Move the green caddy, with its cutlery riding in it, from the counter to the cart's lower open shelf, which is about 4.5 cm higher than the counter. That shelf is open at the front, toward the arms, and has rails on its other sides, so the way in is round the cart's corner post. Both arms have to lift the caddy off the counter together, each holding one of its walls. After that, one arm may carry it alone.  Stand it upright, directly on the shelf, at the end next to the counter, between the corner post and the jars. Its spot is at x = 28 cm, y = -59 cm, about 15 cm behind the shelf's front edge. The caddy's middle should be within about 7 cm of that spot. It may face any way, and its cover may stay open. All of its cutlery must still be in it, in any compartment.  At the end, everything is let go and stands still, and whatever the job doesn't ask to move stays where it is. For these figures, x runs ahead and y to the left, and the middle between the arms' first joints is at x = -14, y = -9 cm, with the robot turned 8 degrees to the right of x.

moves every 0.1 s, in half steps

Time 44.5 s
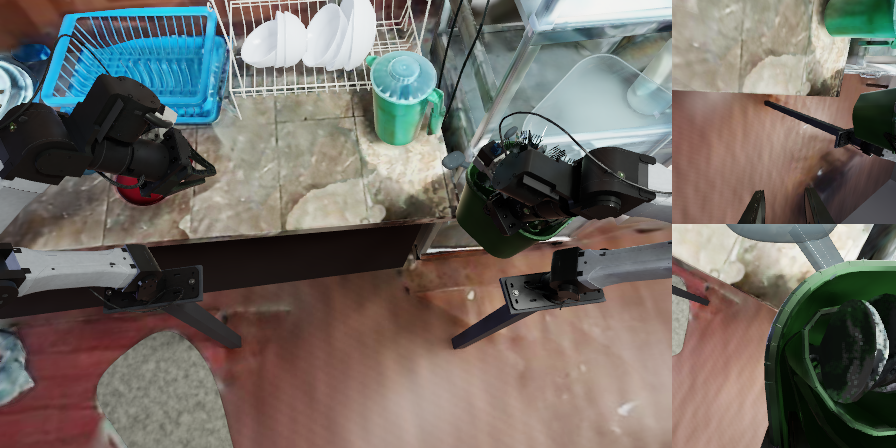C566 R569682335473590533583505556007 L447657340554581524578441522025

R574478545512466495494
R572474545512464495494
R563472539514460495494
R540478523514464493494
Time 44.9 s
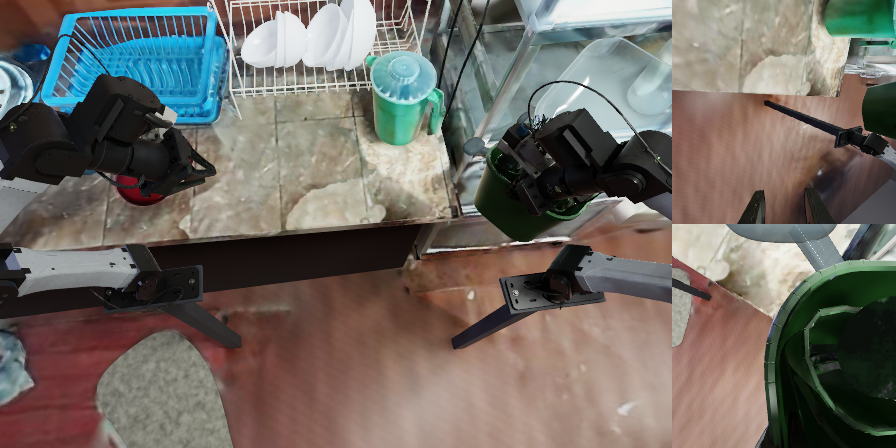C566 R579681342469590530579507561007 L447657340554581524578441522025

R528472520516464497494
R522466520516468501494
R526462524516474501494
R526468520514480499494
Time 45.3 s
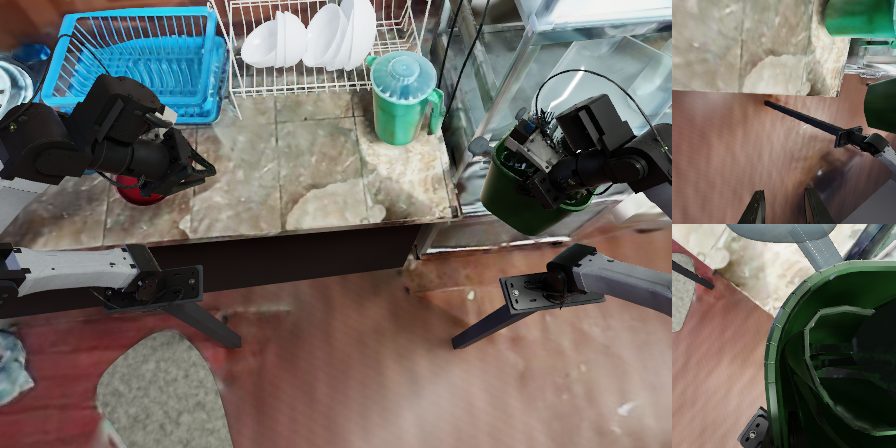C566 R585681344466591525572508569007 L447657340554581524578441522025

R519468519512486499494
R513470519512490501494
R511470517512494501494
R511470517512496501494
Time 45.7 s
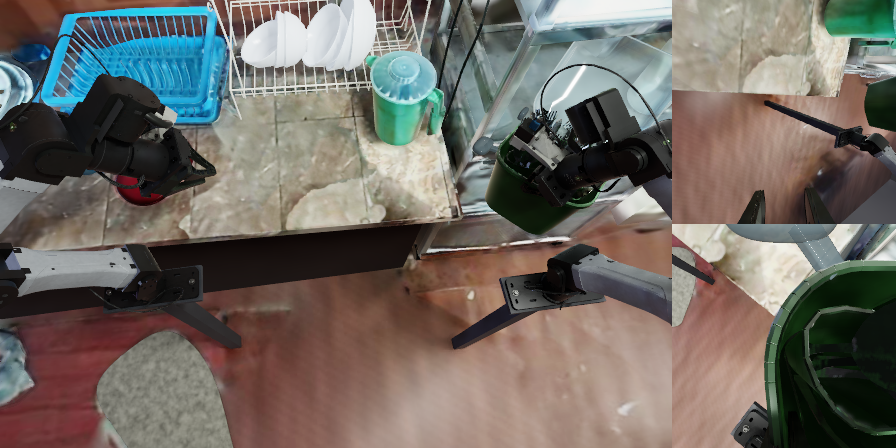C566 R587682346466591523571509570007 L447657340554581524578441522025

R513474517510498499494
R513474517508498499494
R509472515510498499494
R505470514512496501494
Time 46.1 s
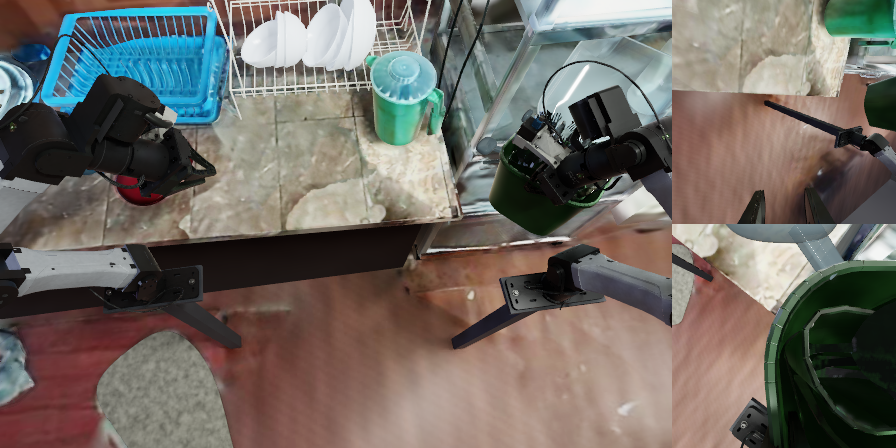C566 R589683346467592521572510568007 L447657340554581524578441522025

R501466512514494503494
R501466512514496501494
R501466512514496501494
R501466512514496501494
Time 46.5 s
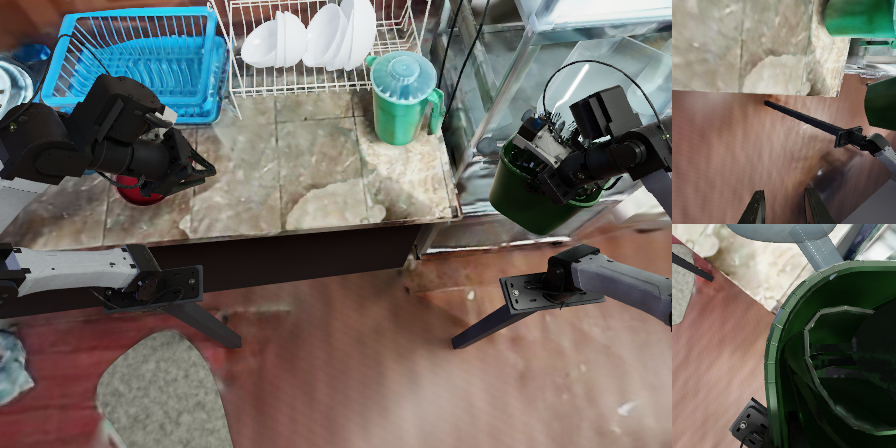C566 R589683346467592521572510569007 L447657340554581524578441522025

R501466512514496501494
R501466512514496501494
R501466512514496501494
R501466512514496501494
R499468512512496501494
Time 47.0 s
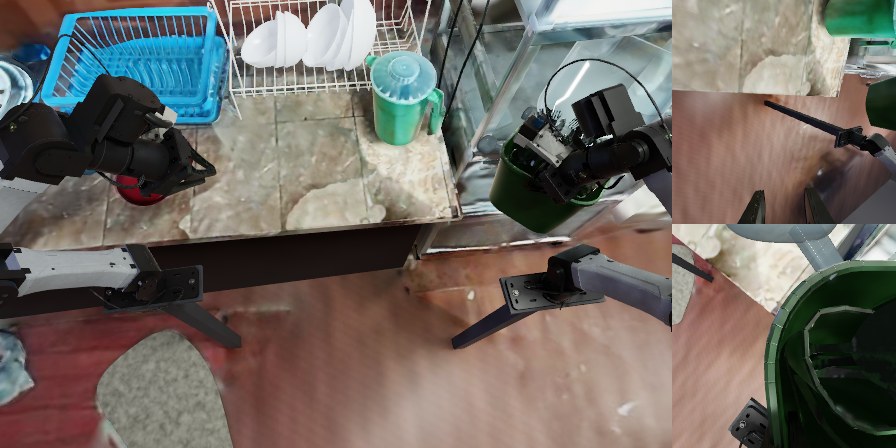C566 R589681347466592522571509570007 L447657340554581524578441522025

R501476510510498501494
R502488506506500500494
R502496504
R502496504
R502496504
R502496504
R502496504
R502496504
R502496504
R502496504
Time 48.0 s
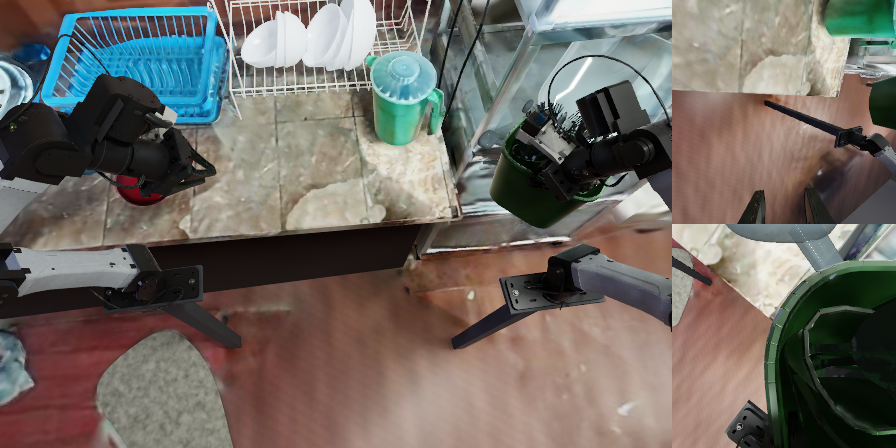C566 R589679347466591524570507571007 L447657340554581524578441522025

R502496502
R500496502
R500496502
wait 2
R500486500504488506494
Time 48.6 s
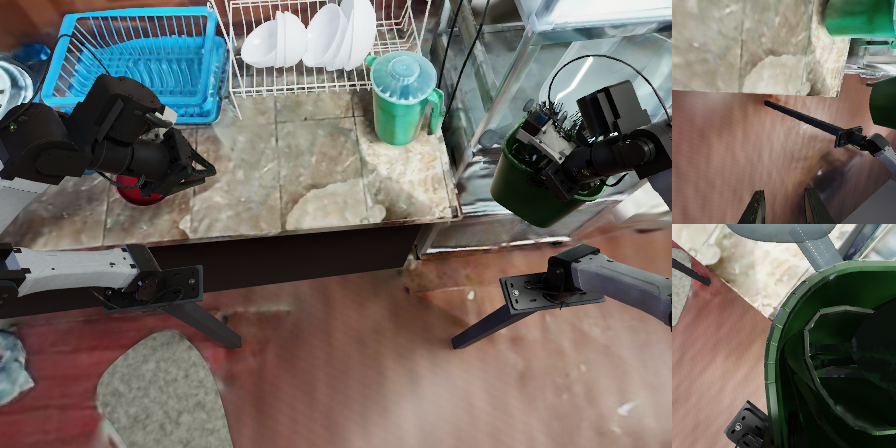C566 R589679348466591525571507570007 L447657340554581524578441522025

R500474498507476510494
R502476502509470509494
R500482506509464507494
R501488516509462507494
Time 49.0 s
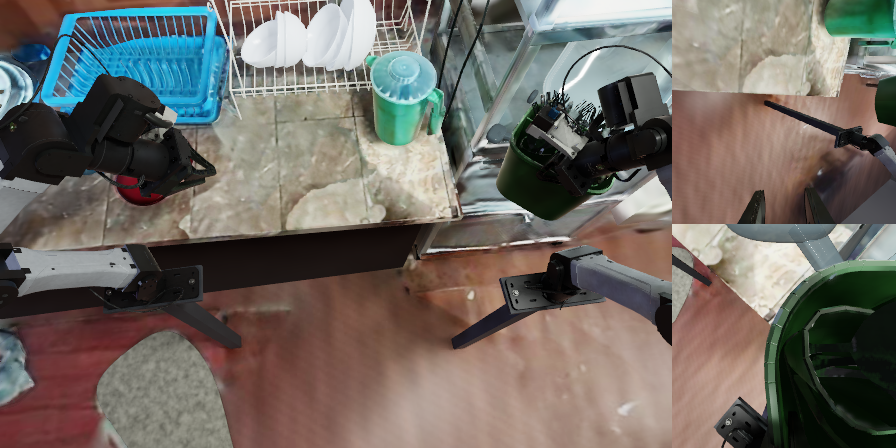C566 R593676349464590525566505575007 L447657340554581524578441522025

R502488522507460508494
R502486530511458509494
R503484536515456511494
R503482542519456513494
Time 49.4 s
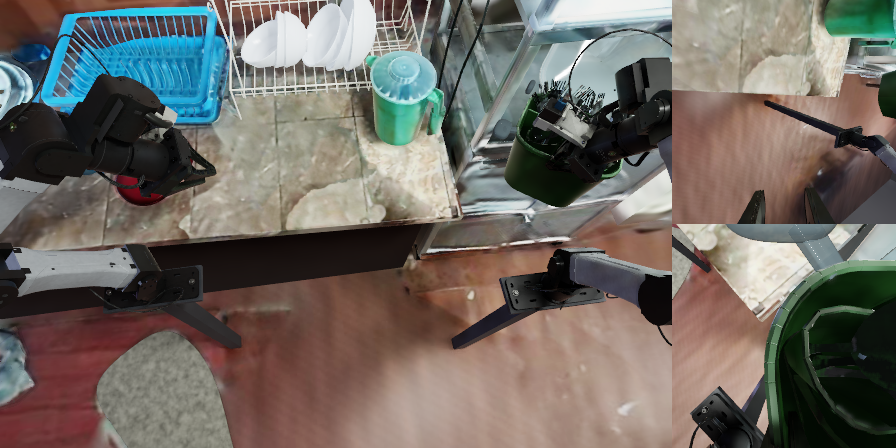C566 R598676354464590522558503582007 L447657340554581524578441522025

R503480544521454514494
R506480550523454516494
R506478554525454518494
R506480558530454520494
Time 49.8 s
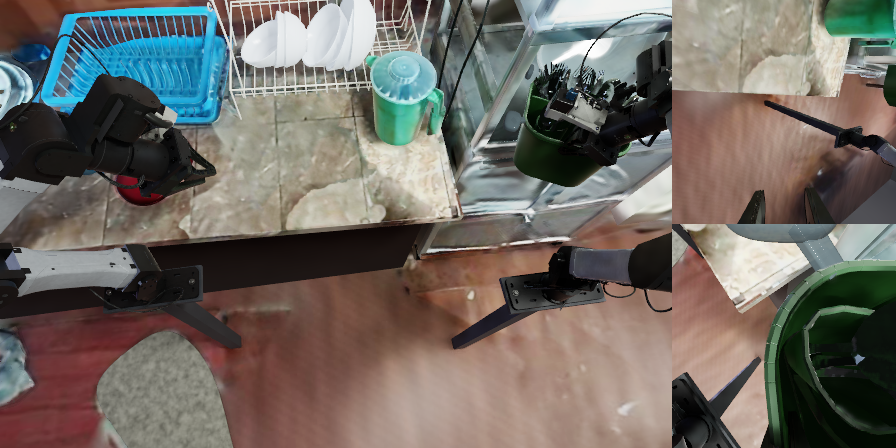C566 R607677364463590521543497590007 L447657340554581524578441522025

R506480560532454522494
R509482562536454523494
R511482567540454525494
R511486569544458527494
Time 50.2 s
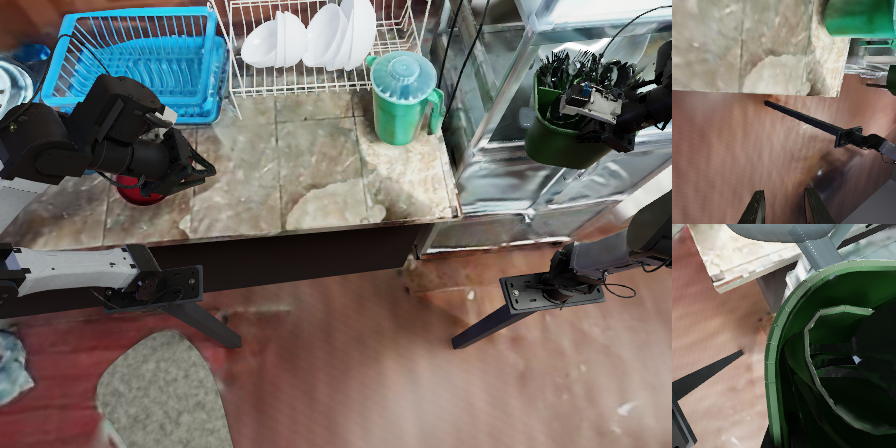C566 R617680372462590521528490595007 L447657340554581524578441522025

R511488573546462529494
R490480557541470533494
R482484557539476535494
R481488566539482537494
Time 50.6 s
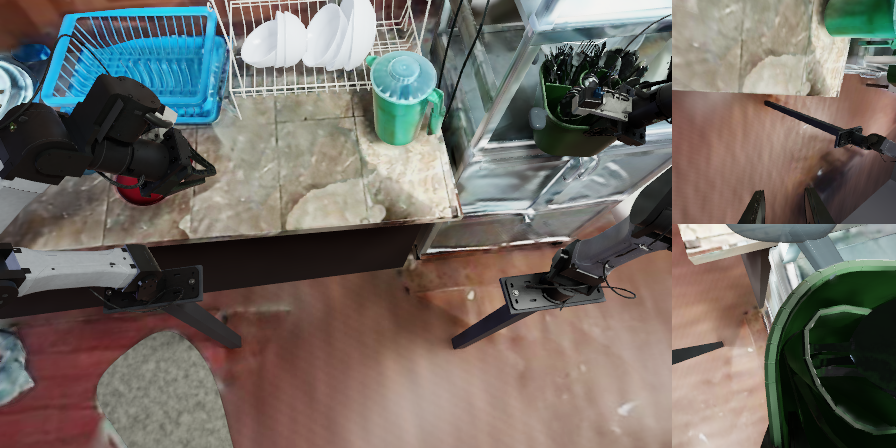C566 R625685379462589524518482597007 L447657340554581524578441522025

R473482562535486540494
R457488567527494540494
R444492576521500541494
R439484569521500541494
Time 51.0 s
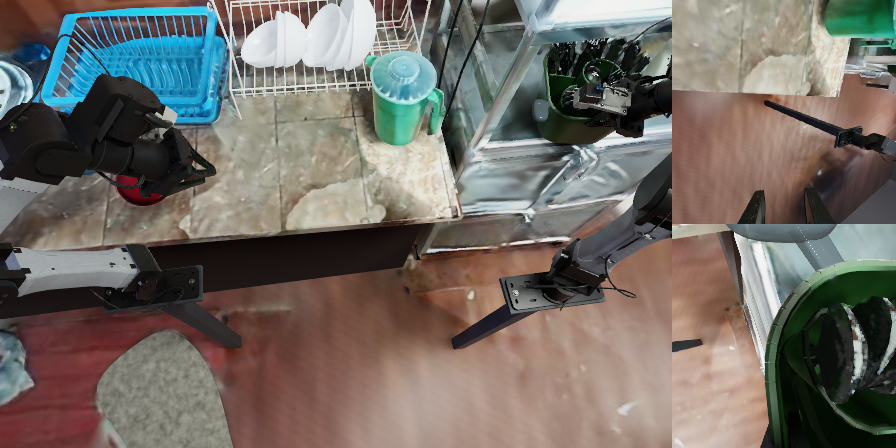C566 R630690388463588530519475595007 L447657340554581524578441522025

R416480562513502541494
R399478570507504540494
R384476587511498535494
R384474581515490535494
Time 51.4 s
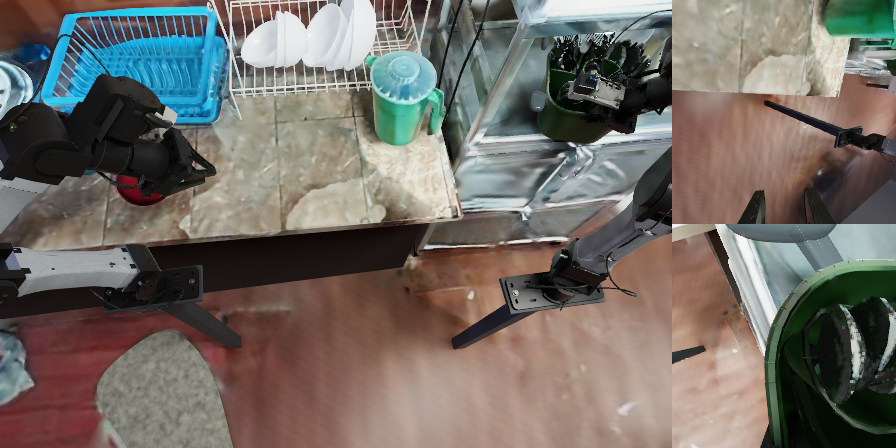C566 R629692393466589531529479593007 L447657340554581524578441522025

R372466584518480533494
R383460567521478535494
R500500500500500500494
R500500500500500500494
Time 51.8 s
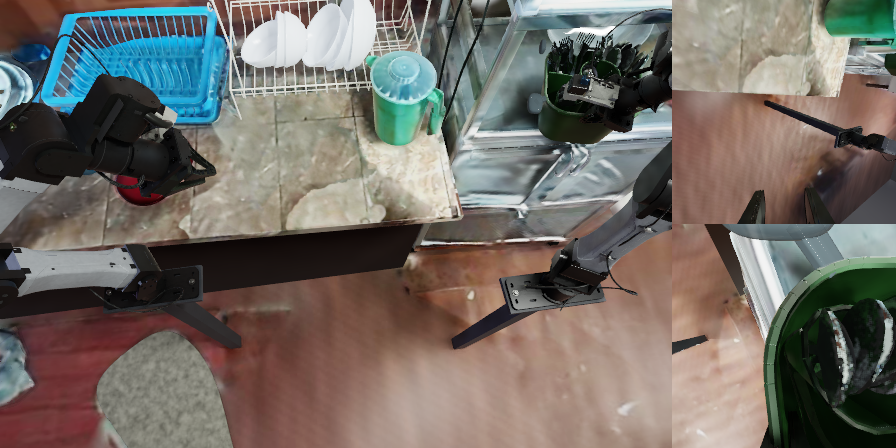C566 R631694393472592528529481594007 L447657340554581524578441522025

R488498503
R488498501502498506494
R494498494502498506494
R483490487507492512494
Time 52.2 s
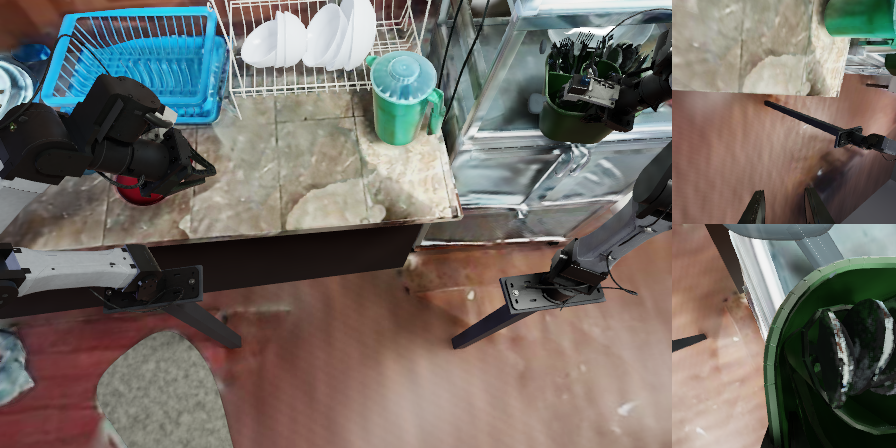C566 R632694393473592528529480594007 L447657340554581524578441522025

R474482480511486517494
R458480475514480523494
R442478470516478529494
R424480472516478533494
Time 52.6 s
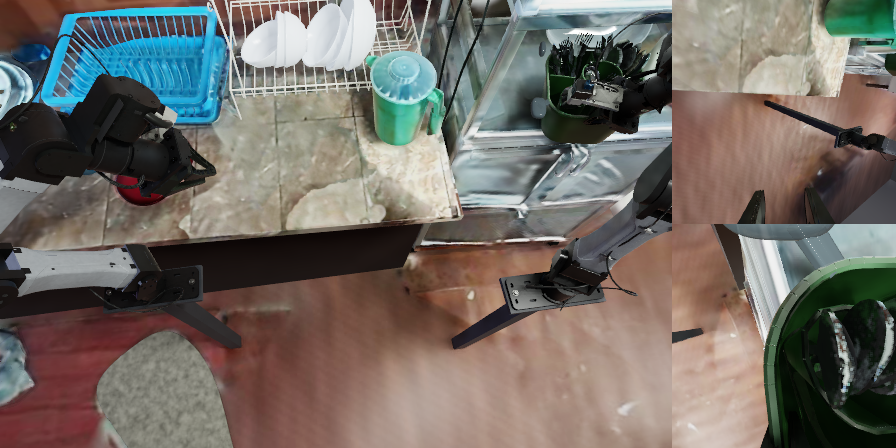C566 R633694391472592528523478595007 L447657340554581524578441522025

R412482472515480537494
R408484479515482539494
R412484482515484539494
R415486486513486539494
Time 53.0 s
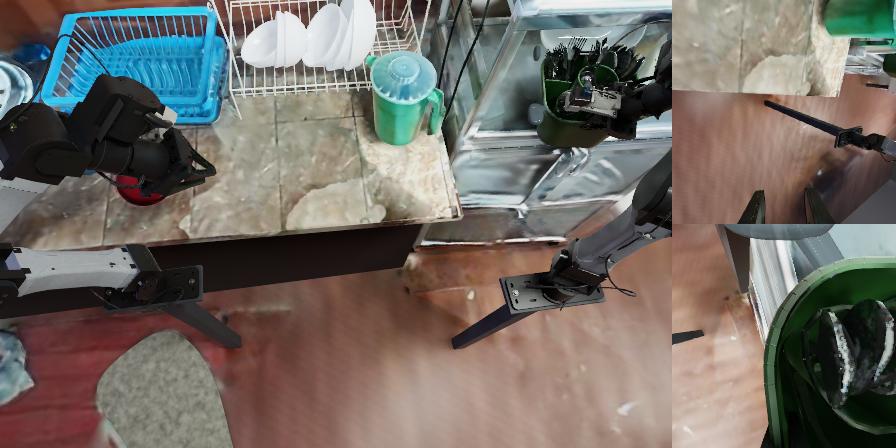C566 R631694389470591528520477595007 L447657340554581524578441522025

R415490486511486537494
R415494488509486537494
R413496486507486538494
R413500484505486538494
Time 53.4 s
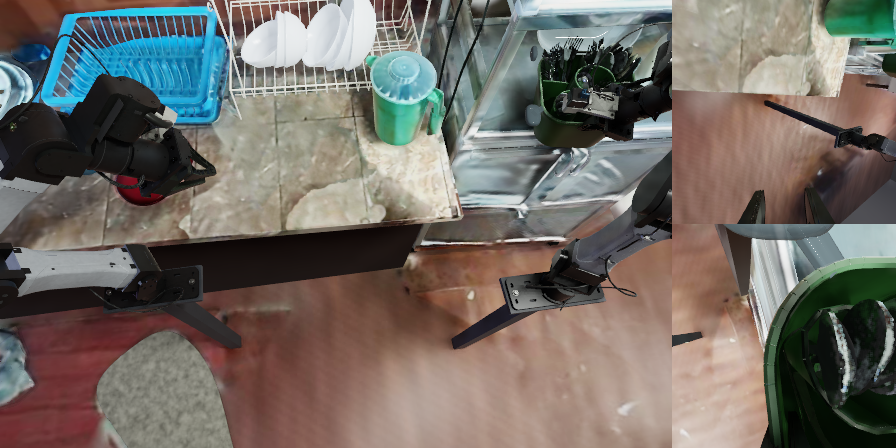C566 R630694388469591529519477595007 L447657340554581524578441522025

R417498484505488538494
R421498484505488536494
R425498486505490536494
R425498486503490536494
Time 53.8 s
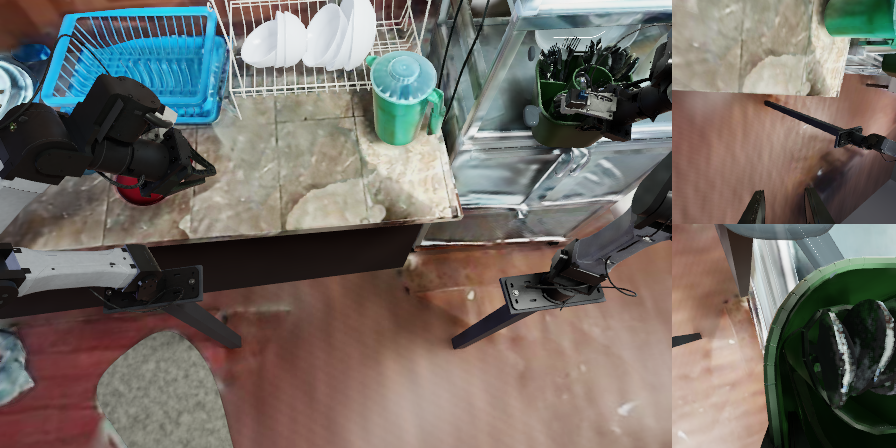C566 R629694388468590529519476595007 L447657340554581524578441522025

R425498486503490536494
R425498486503490536494
R425498486503490536494
R425498486503490536494
R425498486503490536494
R431496487503490536494
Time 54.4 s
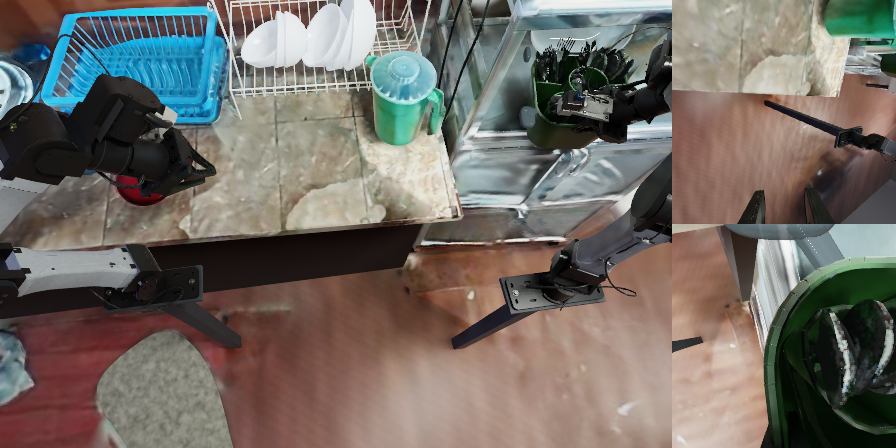C566 R625695387465589528518476596007 L447657340554581524578441522025

R445496492502492532494
R460492497504496526494
R470490500504496522494
R472490500503496520494
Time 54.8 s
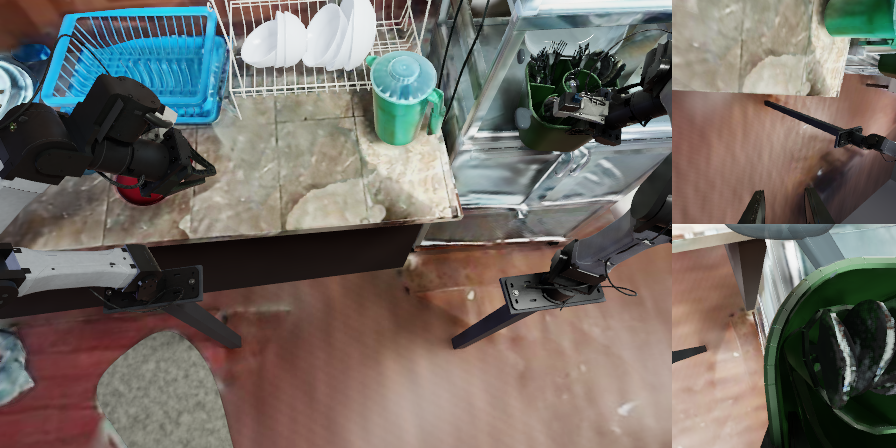C566 R623695387461588528518478596007 L447657340554581524578441522025

R472490500505496520494
R472490500505496520494
R472490500505496520494
R472490500503496520494
R472490500503496520494
R476490502505496518494
R476490502505496518494
R476490502505496518494
R476490502505496518494
R476490502505496518494
R476490502505496518494
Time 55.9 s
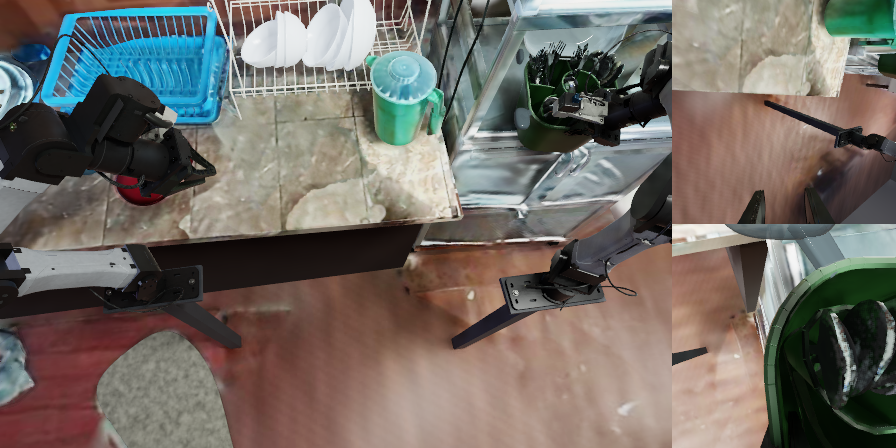C566 R622695386460588527517478596007 L447657340554581524578441522025

R476490502505498518494
R478490502503498518494
R478488504503500516494
R480488505503500516494
R480488505503500516494
R480488505503500516494
R480488505503500516494
R480488505503500516494
R480488505503500516494
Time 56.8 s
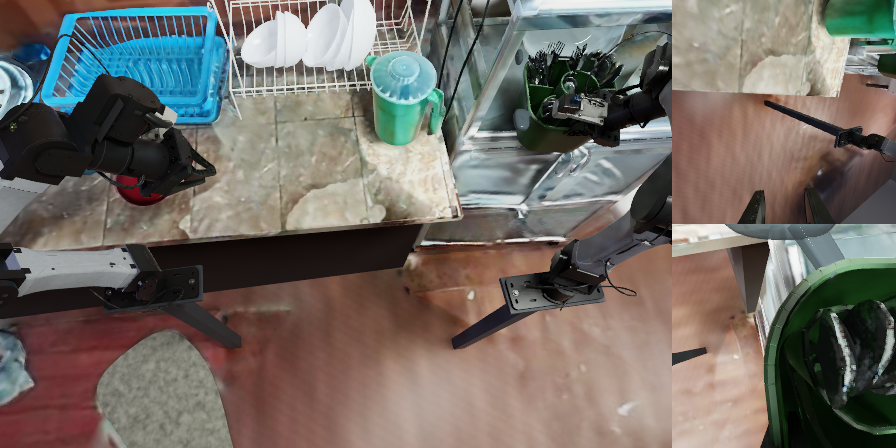C566 R622696386460587527517478596007 L447657340554581524578441522026

R480488505503500516494
R484490505503500514494
R490494505503500508494
R496496504
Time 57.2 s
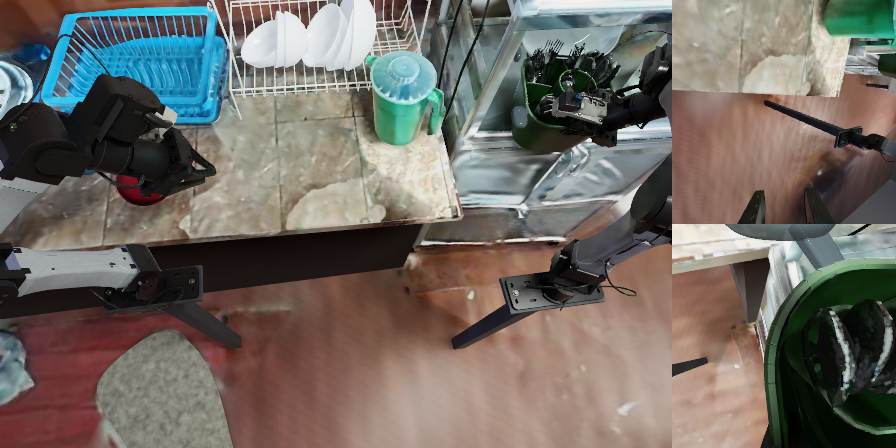C566 R619695386455585528518478596007 L447657340554581524578441522026

R498496504
R498496504
R498496504
R498496504
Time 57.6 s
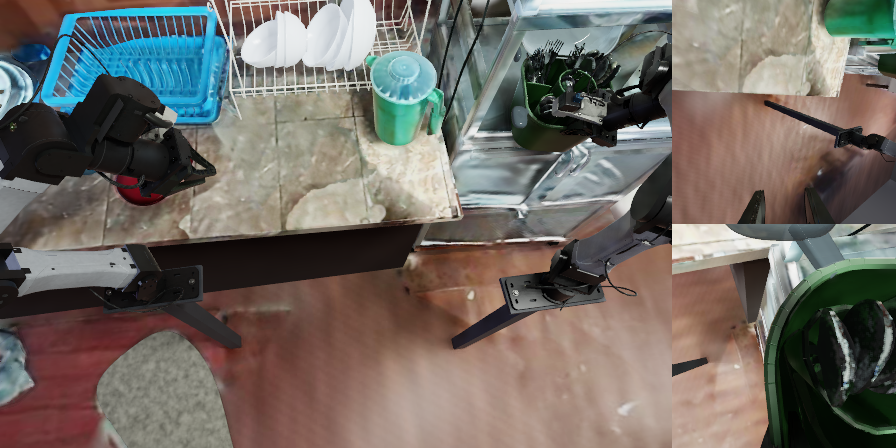C566 R619695386455585528518478596007 L447657340554581524578441522026

R498496504
R498502526502502502494
R496506548502504500494
R494508575502506498494
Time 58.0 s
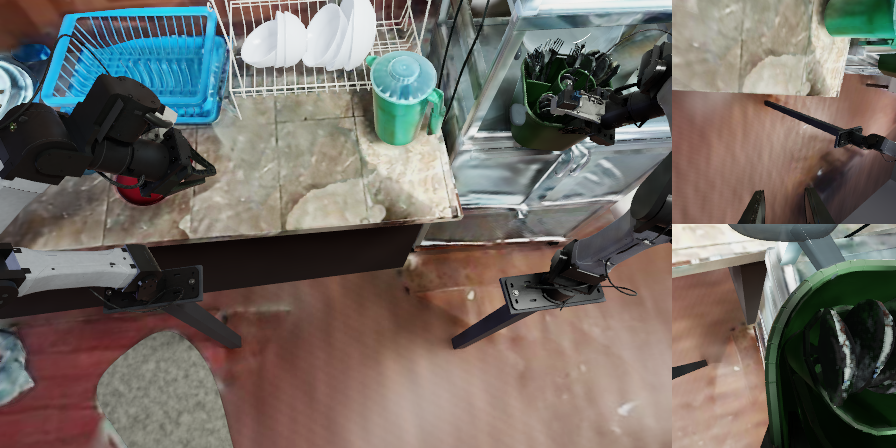C566 R618695388454584528519478596007 L447657340554581524578441522026

R497510590502506496494
R506508576502506494494
R511508567501506490494
R515508563501508488494
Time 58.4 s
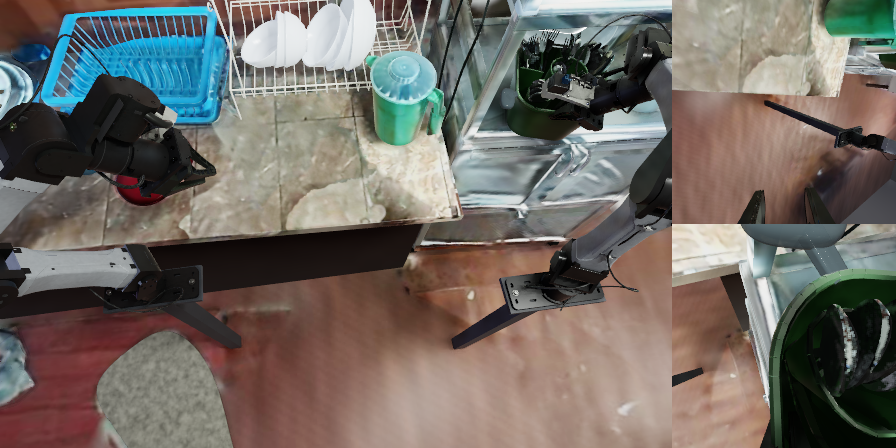C566 R616695398453583529522479595007 L447657340554581524578441522026

R515508565503506486494
R518508553503504486494
R522510547503504484494
R523510544503504482494
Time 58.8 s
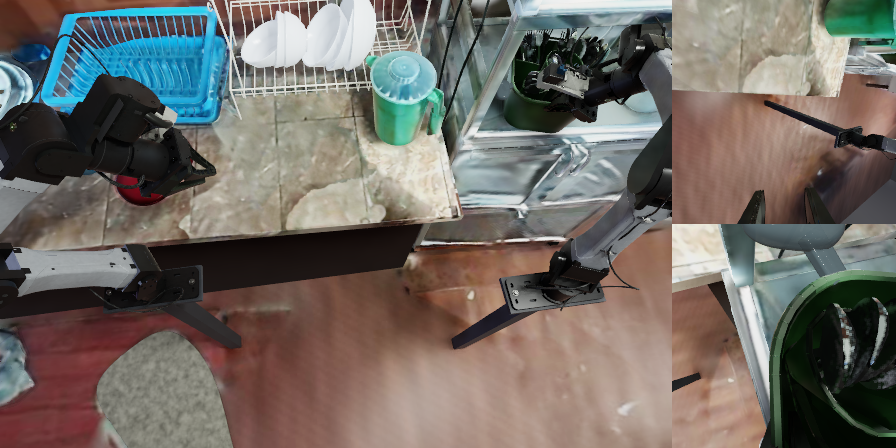C566 R614695403452582529523480595007 L447657340554581524578441522026

R525510540503504482494
R522512528503504484494
R521514518503502486494
R517516513503500488494
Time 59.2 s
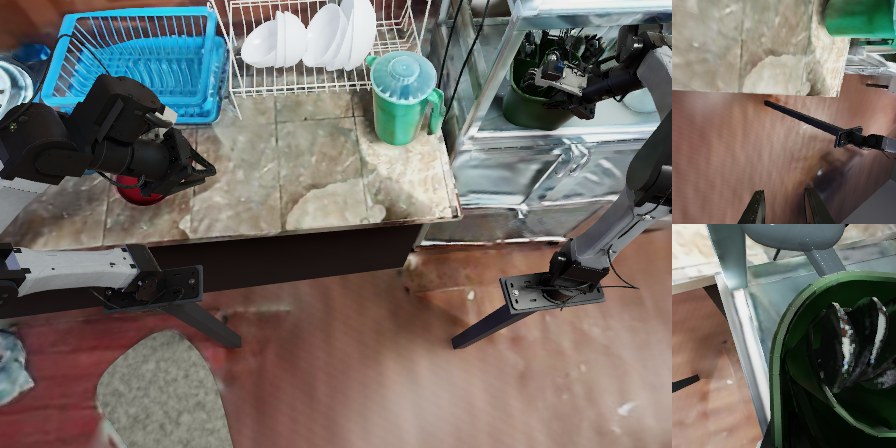C566 R614695404451582530523480595007 L447657340554581524578441522026

R517516511501500488494
R515518507501498488494
R514522503503498490494
R514522505503498490494
R514522503501498490494
R514522503501498488494
R516522503501498488494
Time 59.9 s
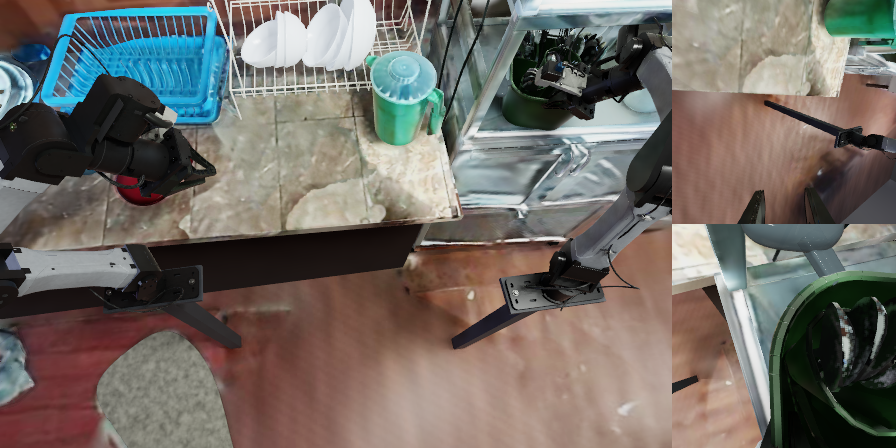C566 R614695404451582530523479595007 L447657340554581524578441522026

R516522503501498488494
R516522503501498488494
R514522503501498488494
R514522503501498488494
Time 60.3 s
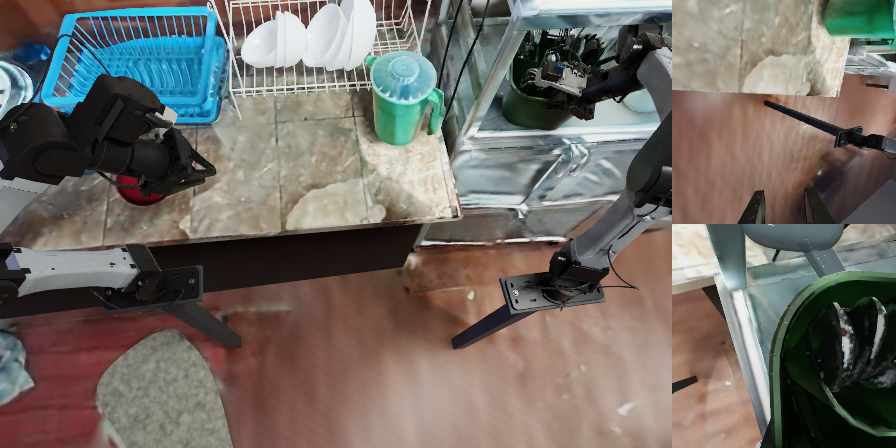C566 R614695404451582530523479595007 L447657340554581524578441522026

R516520503499498488494
R516520503499498490494
R516520503499498488494
R514520503499498488494
R516520503499498488494
R516524495496498496521
R515528487494496504521
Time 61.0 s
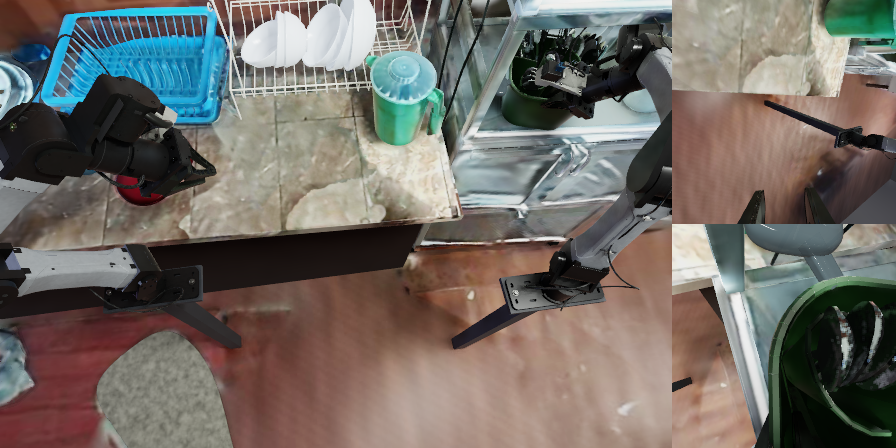C566 R612694405448579532521475595019 L447657340554581524578441522026

R520514476491496513515
R534510467483502517500
R544500467481506517500
R544492475485504517500
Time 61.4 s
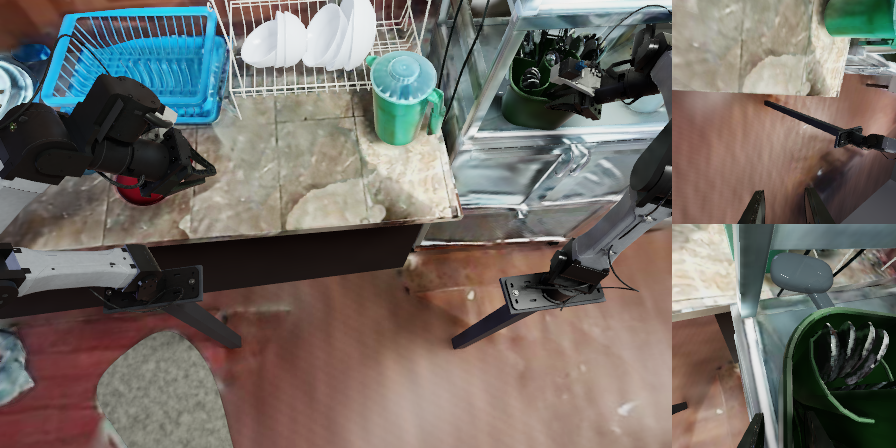C566 R612689402436570532520475595026 L447657340554581524578441522026

R533500455485504513500
R521514434485504509500
R515526437482504503500
R506526423480504497500
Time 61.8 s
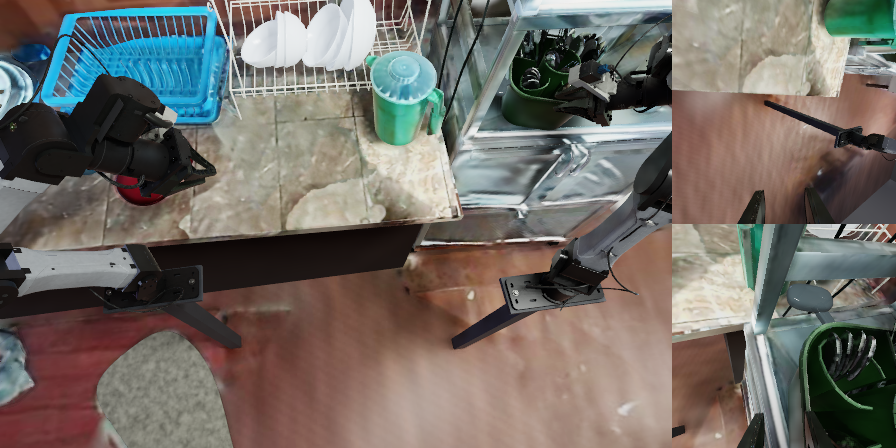C566 R613683396427560533522474594026 L447657340554581524578441522026

R504530419480504496500
R504534417477506494500
R507536427477506492500
R509540437473506490500
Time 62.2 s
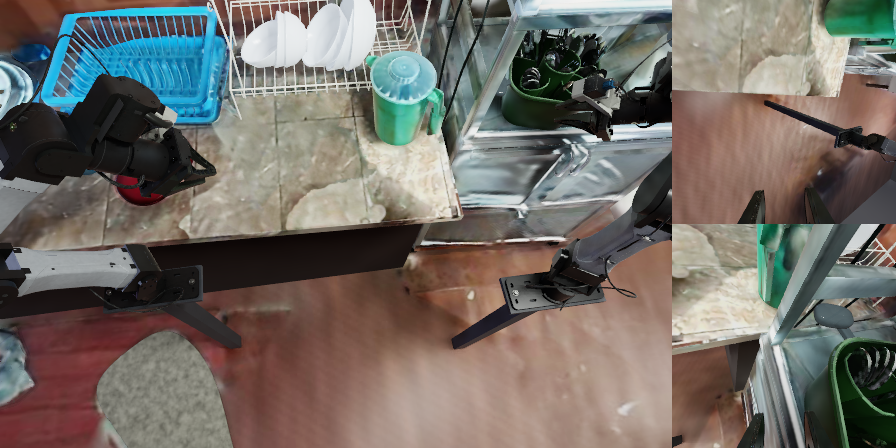C566 R610681387424555535521470593026 L447657340554581524578441522026

R512544443471506490500
R514546449471506488500
R515546453471508488500
R515546455471508488500
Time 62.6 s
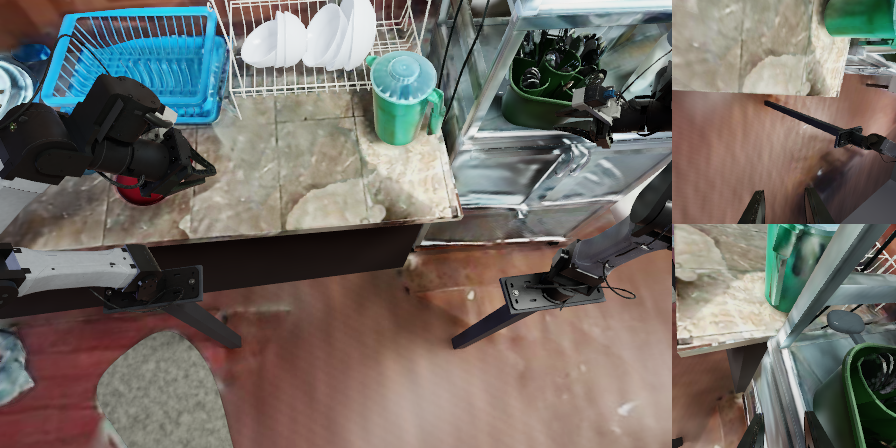C566 R608680382424554535521469593026 L447657340554581524578441522026

R515546455469508488500
R517548457469506488500
R517548457469506488500
R517548463469508488500
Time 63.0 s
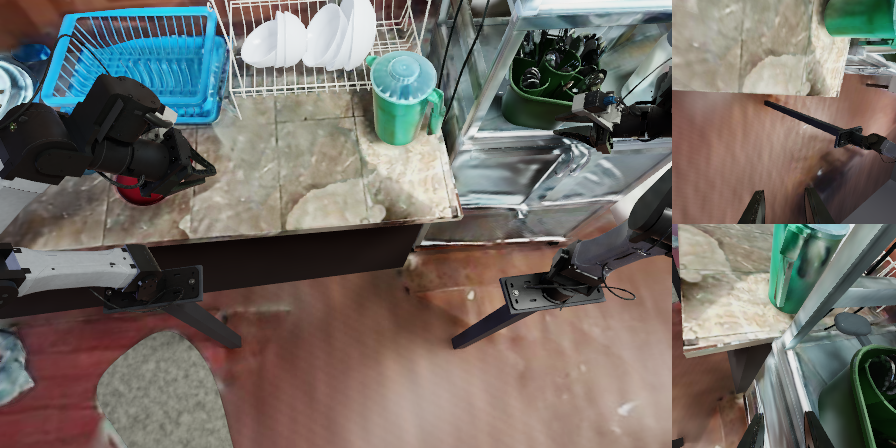C566 R608680380424554536521469593026 L447657340554581524578441522026

R518546469469508488500
R520546472467508488500
R520548474467508488500
R520548474467508488500
R520548474467508488500
R520548474467508488500
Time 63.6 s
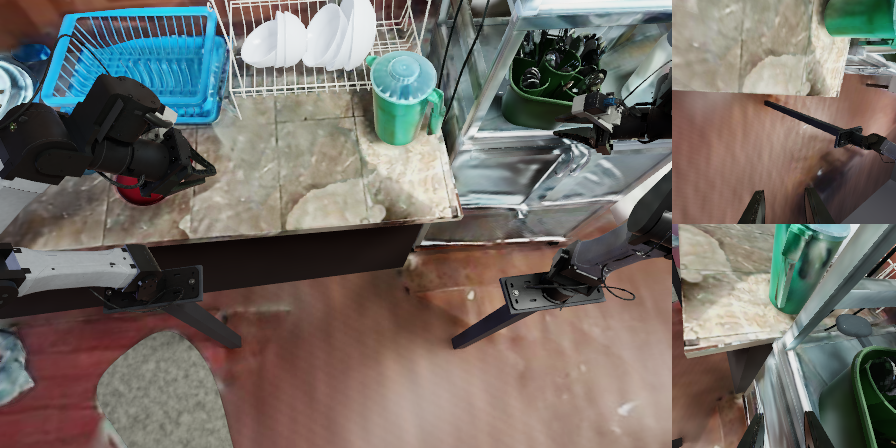C566 R608680379424554536521468592026 L447657340554581524578441522026

R520548474467508488500
R520546476469506488500
R521540482475504488500
R517534489481502487500
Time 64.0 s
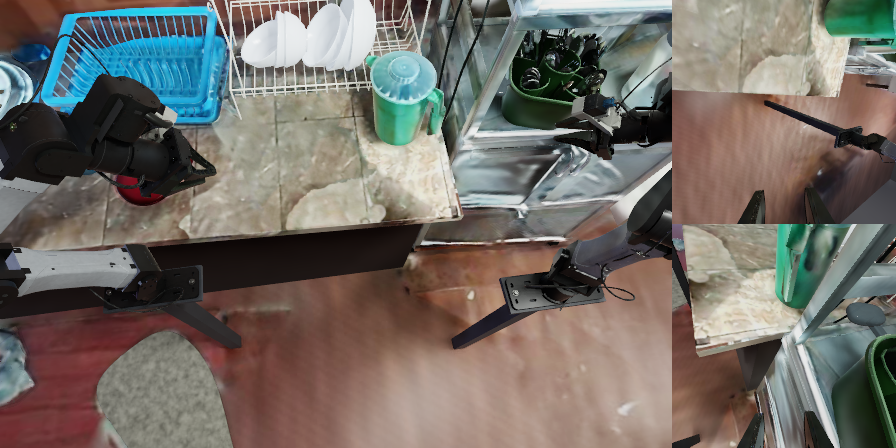C566 R608682377425556534524475594026 L447657340554581524578441522026

R515532491483502489500
R513532491485500489500
R513530491485500489500
R513530491485500489500
R513530491485500489500
R514530493485500489500
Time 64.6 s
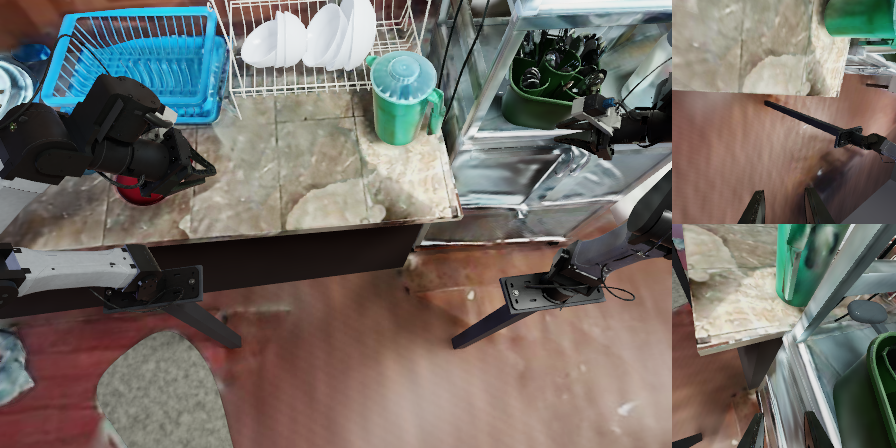C566 R608682377425557534524476594027 L447657340554581524578441522026

R514530493485500489500
R512526493487500491500
R510522493489500491500
R510520493491500493500
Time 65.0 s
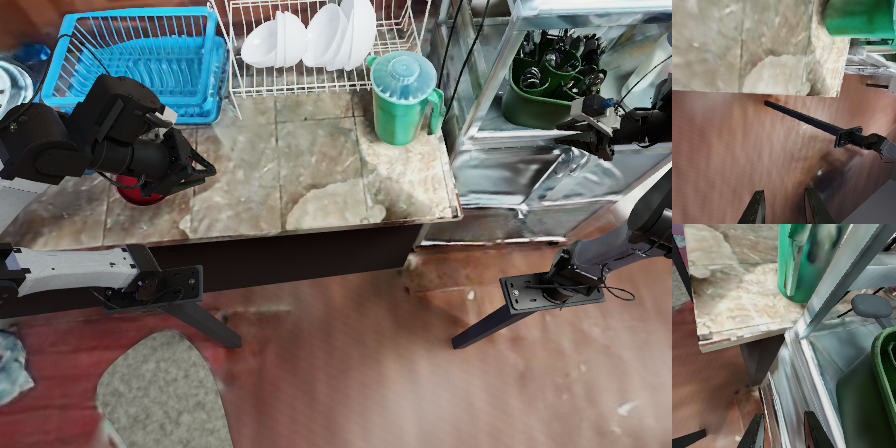C566 R609683377426559533524477594027 L447657340554581524578441522026

R510520493491500493500
R510520493491500493500
R510520493491500493500
R510520493491500493500
R508516495491500493500
R508514497494500494500
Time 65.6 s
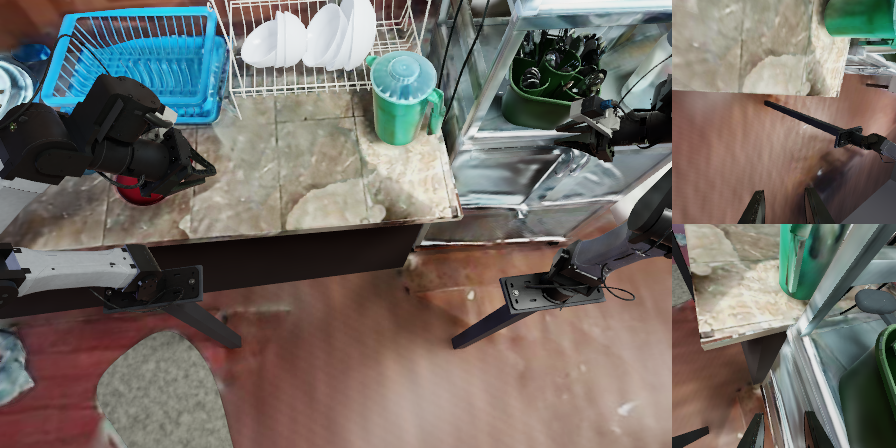C566 R609684376426560532524478595027 L447657340554581524578441522026

R508514497494500494500
R506514498494500494500
R506512498494500494500
R506512498494500494500
R506512498494500494500
R506512498496498494500
R506512498496498494500
R506512498496498494500
R506512498496498494500
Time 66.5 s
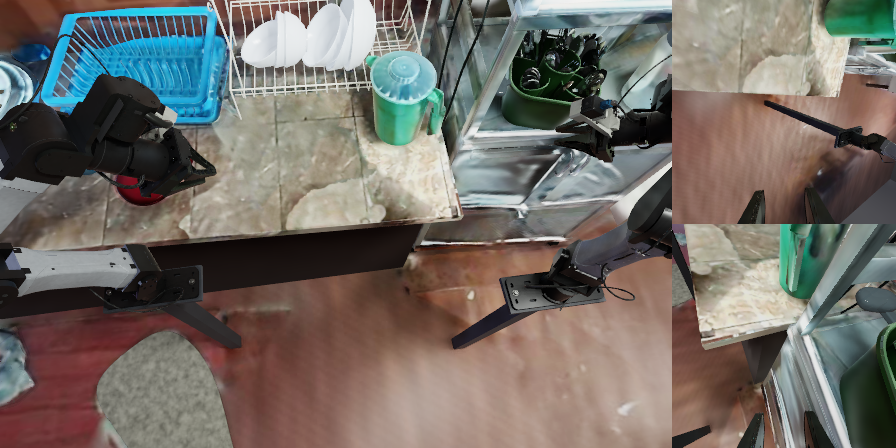C566 R609685376427560532524479595027 L447657340554581524578441522026

R506512498496498494500
R506510498
R504506498
hold
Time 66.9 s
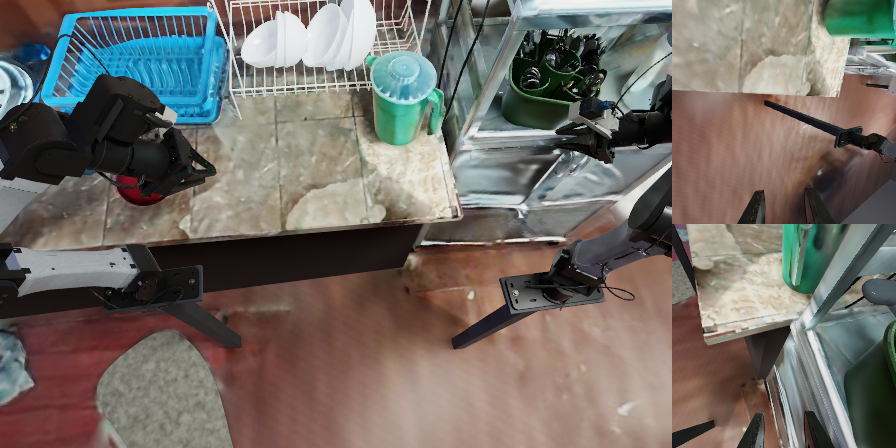C566 R610686376428562530523480595027 L447657340554581524578441522026

hold
hold
R488488497505510508540
R477476494509522517540
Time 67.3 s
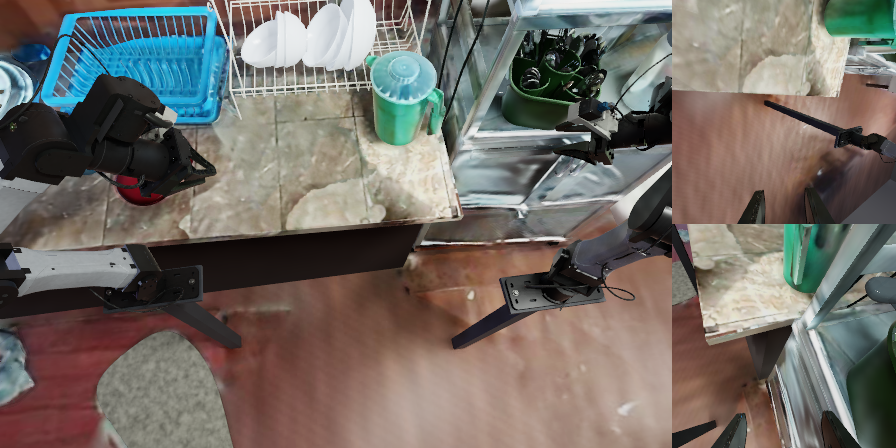C566 R610686375428562530523481595048 L447657340554581524578441522026

R465462493512532525527
R457448493514536531510
R456448495511536535505
R453454491503534540500
